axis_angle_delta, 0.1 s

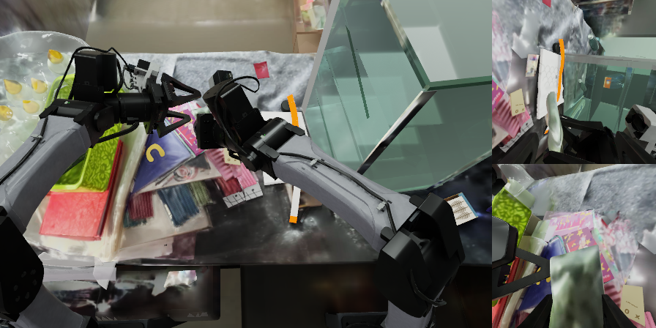R 422 67 176, 55 48 -68, 25 -87 -42, 45. L 452 101 211, 29 -86 -43, 13 -41 90, 75. Camera 74 -8 773, 40 -1 -92, -3 -100 0

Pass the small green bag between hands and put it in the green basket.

right position: 0.4 0.2 0.5; rotation: 0.69 -0.72 -0.06 0.6; gripper: 3.2
left position: 1.2 -1.0 -3.3; rotation: 0.51 0.84 0.18 1.9; gripper: 7.6
